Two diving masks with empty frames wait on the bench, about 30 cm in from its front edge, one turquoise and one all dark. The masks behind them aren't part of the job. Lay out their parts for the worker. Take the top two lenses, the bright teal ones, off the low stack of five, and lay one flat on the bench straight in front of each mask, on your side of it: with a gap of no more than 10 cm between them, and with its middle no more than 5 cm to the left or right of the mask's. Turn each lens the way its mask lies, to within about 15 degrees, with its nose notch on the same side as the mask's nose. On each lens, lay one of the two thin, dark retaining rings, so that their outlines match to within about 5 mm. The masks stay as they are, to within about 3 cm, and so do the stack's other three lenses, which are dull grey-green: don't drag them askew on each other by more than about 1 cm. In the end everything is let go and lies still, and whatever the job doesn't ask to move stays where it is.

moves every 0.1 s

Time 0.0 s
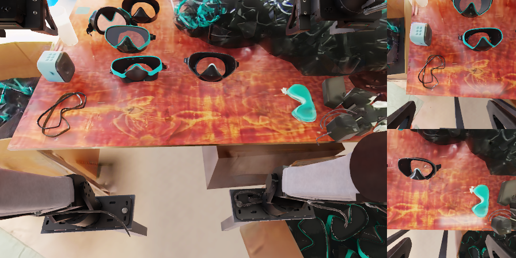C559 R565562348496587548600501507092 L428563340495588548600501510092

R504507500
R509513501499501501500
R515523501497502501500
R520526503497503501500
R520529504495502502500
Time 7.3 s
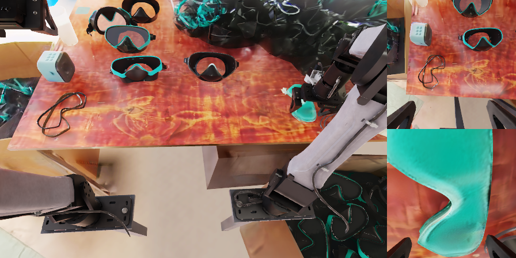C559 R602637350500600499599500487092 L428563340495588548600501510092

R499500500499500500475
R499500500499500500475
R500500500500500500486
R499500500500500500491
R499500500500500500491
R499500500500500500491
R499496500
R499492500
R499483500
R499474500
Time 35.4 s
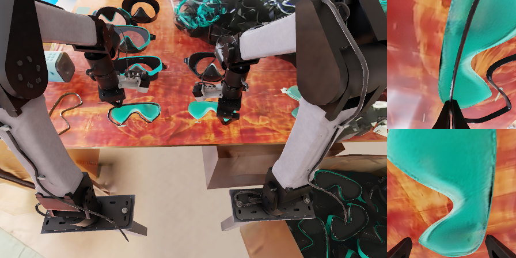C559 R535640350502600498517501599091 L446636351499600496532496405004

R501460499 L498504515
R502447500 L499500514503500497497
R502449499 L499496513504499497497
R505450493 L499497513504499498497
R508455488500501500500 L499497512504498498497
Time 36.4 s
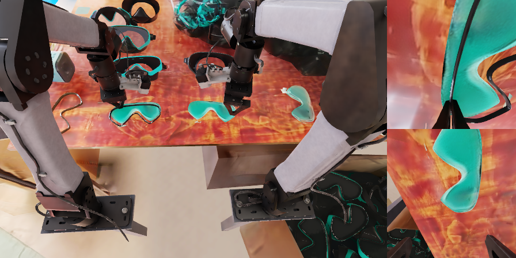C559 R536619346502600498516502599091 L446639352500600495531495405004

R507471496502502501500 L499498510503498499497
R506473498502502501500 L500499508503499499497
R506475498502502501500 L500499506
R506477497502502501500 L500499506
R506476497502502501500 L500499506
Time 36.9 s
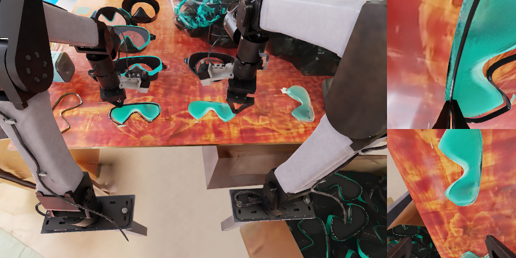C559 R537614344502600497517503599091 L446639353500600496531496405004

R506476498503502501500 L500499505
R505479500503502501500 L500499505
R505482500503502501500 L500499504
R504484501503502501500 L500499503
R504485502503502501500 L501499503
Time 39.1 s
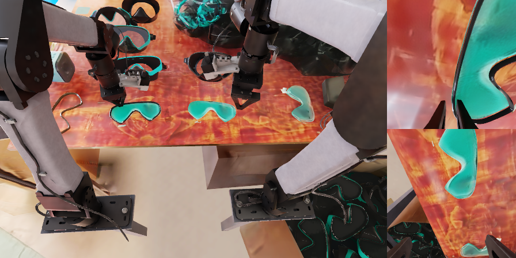C559 R539609343502600499519500598091 L446639355501600499532499405015

L500500497
L500500496
L500500496
L500496496
L500491496
L499484496498499500500
L498477495
L487476485498491500500
L477478474497483500500
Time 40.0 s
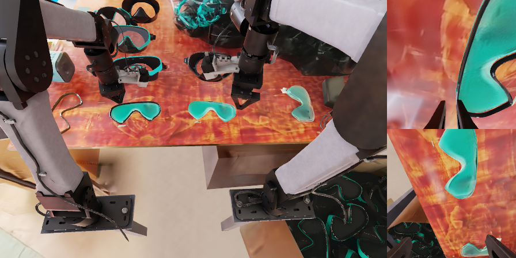C559 R539609343502600499519500598091 L446636357501600500532499405015

L467481468497476500500
L465484464497474500500
L466490464497473500514
L468493465497473501514
L467494469498473501508
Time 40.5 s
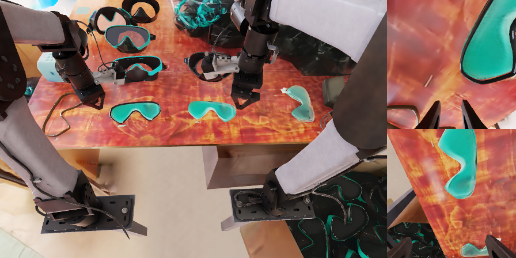C559 R539609343502600499519500598091 L432633349501600499560499420029

L466493473499473501500
L465493476499473501500
L465493479499474502500
L465493481500474502500
L464493482500474502500
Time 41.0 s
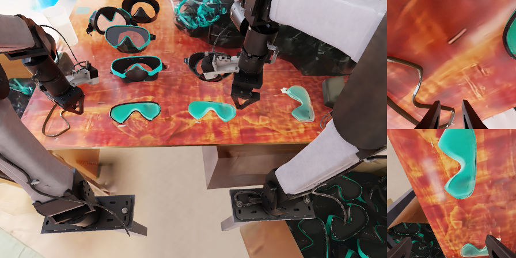C559 R539609344502600500519500598091 L416633342502600499585498448029

L463494485500473502500
L462494489500473502500
L463495495500475502500
L466498497499478502500
L473502495497481501500
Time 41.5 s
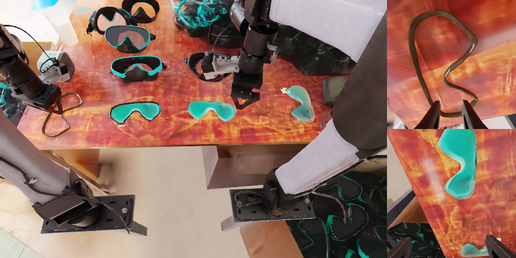C559 R539609344502600500519500598091 L401632341500600502597500477029

L484502494497487500500
L487501494497490500500
L488500495497492500500
L487500495497492500500
L488500494497493500500
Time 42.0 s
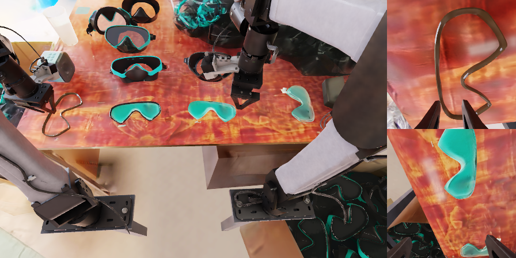C559 R539609344502600499519500598091 L396632342500600502599500488029

L490500492496494500500
L491500492496494500500
L491500493496494500500
L491500492496494500500
L494500491496496500500
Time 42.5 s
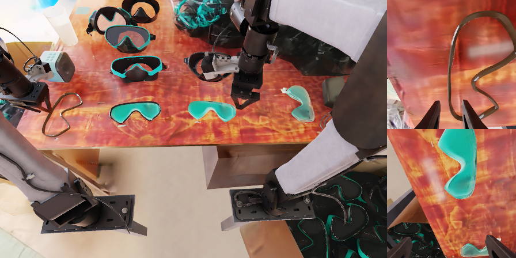C559 R539609344502600499519500598091 L392633342500600503600501494029

L497499491496497500500
L499499491496498499500
L499499491496498499500
L499499491496498500500
L500500491496498500500
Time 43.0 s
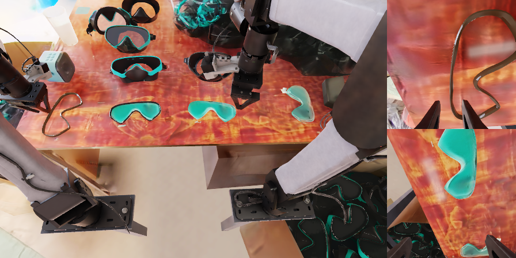C559 R539609344502600499519500598091 L392632342500600502600500495029

L500500492496499500500
L499500494
L499500496
hold
hold
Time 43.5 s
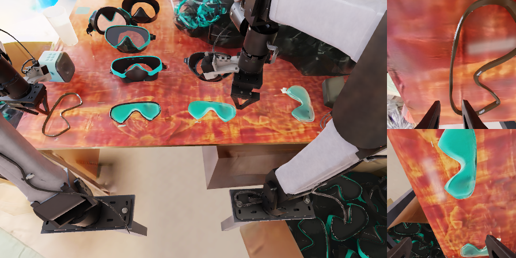C559 R539609344502600499519500598091 L392632340500600499600500496029

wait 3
L500505501501499500500
L500509501
L500509501
L500512501
L499513501
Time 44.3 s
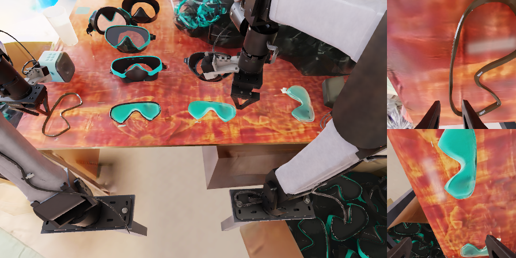C559 R539609344502600499519500598091 L392633340500600498600500496029

L499515501502499501500
L500517501
L500517501
L500514502
L500512502
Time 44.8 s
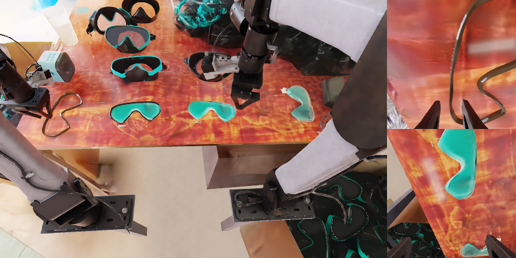C559 R539609344502600499519500598091 L392637340500600498600500497029

L500511501
L500510501
L500509501
L500509501
L501508501
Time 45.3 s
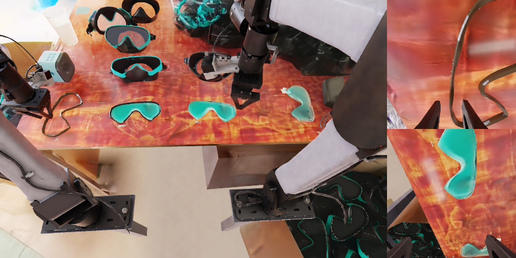C559 R539609344502600499519500598091 L391638340500600498600500497029

L501507501
L501506500
L500503501
L500501501
hold
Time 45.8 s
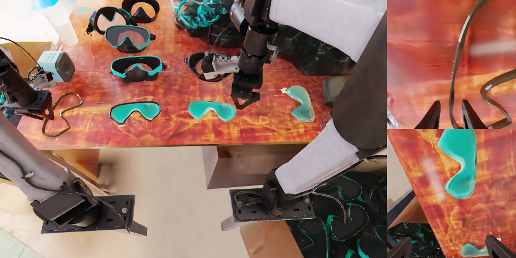C559 R539609344502600499519500598091 L391639340499600499600501497029

hold
hold
hold
L501499500500500499471
L501500500500500499471
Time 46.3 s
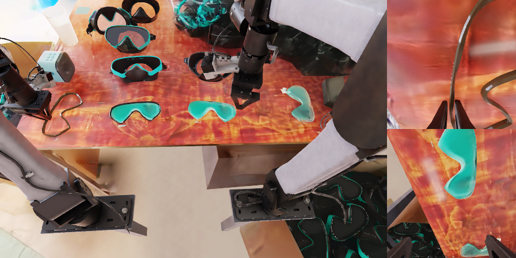C559 R539609344502600499519500598091 L391639340499600499600501497008

L501499500500500499489
hold
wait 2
R501500500 L501495500
R503500500 L501491500
R506500500 L503483500
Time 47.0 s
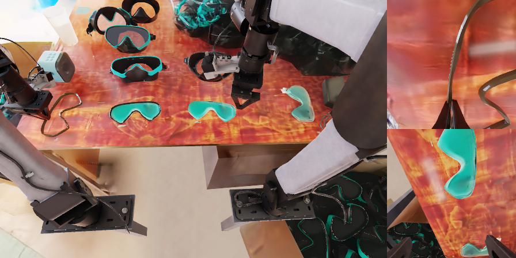C559 R539609344502600499520500598091 L392639340500600499600500497004

R509500500 L505475501500502500497
R513500499 L518471504500507500497
R516500499 L530469508502512501497
R519500497 L541470510502516501497
R520500496500496500500 L548475509502518501497
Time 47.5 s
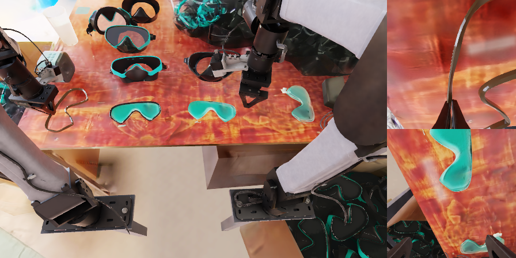C559 R544609345502600499522500597091 L398635342500600499600500490004

R522500495500496500500 L550484503500519500497
R524500494500496500500 L550489500499519500497
R525499493501496500500 L548490501500519500497
R525498493501495500500 L547488503501519500497
R525497493502495500500 L546488504502519500497
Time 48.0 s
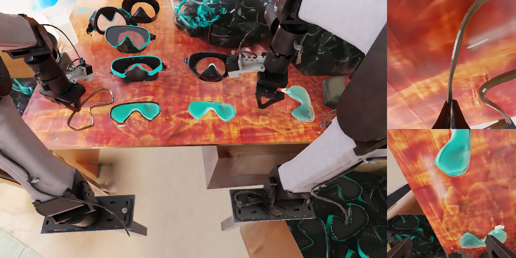C559 R556609345502600498523501597091 L418633344500600498594499466004

R525497494502495500500 L546488504502519500497
R525497494501495500500 L547489504502519500497
R523497494501495500500 L547490504502519500497
R522498494501495500500 L546490505502519500497
R520497495501495500500 L546490504502518500497
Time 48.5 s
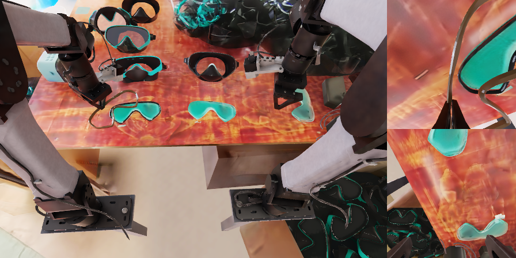C559 R566609345501600498523501597091 L437633347499600497583499445004

R519497495501495500500 L545490504502518500497
R517497496501495500500 L545489505502518500497
R514497497501495500500 L545489506502518500497
R511497498501496500500 L545489509502518500497
R508497499501496500500 L546490510502519500497
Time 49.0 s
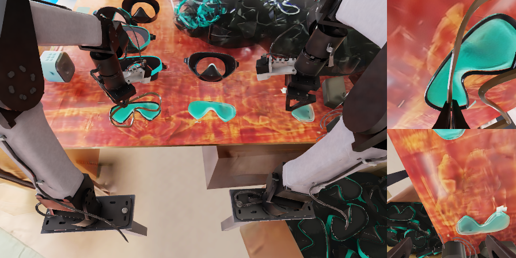C559 R573609344501600498522501598091 L455632349499600500569500427004

R505497499501496500500 L546493509501519500497
R503497500501497500500 L545496506499519500497
R501497500501497500500 L545496506499519500497
R500497500 L545495506499519500497
R500497501 L546495506499519500497
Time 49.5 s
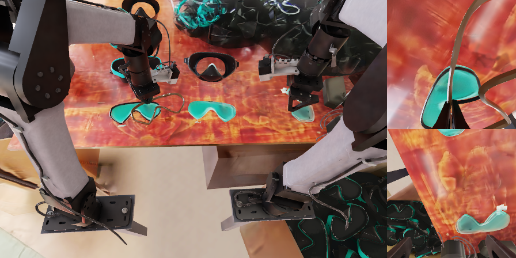C559 R574609343501600498521501598091 L471632352499600501553501415004

R500497501 L546496505499519500497
R500497501 L545496504499520501497
R500498500 L545496503498520501497
L545496503498520501497
L545496503498520501497
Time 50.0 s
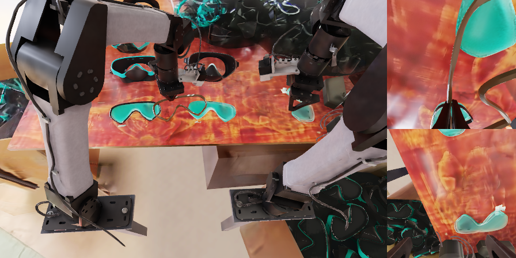C559 R574609344501600499519501598091 L491631356500600502530501405004

L544497502498520501497
L529497499498515501497
L526499498498514501497
L524499497498513502497
L527499500498513501497
